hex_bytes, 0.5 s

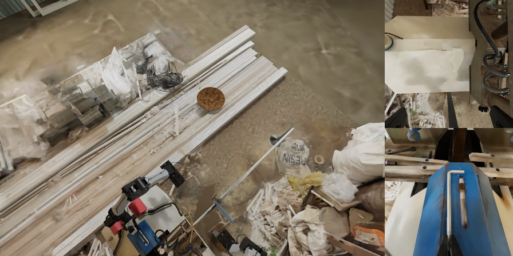R -362 1438 -81, 60 55 -58, -71 3 -70, 4. L 79 1158 -384, -37 89 -28, -66 -3 75, 94. Camera 1524, 0 91 42, 100 0 0

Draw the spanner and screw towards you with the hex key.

7827E785480F81680EFFF800800800800800800000
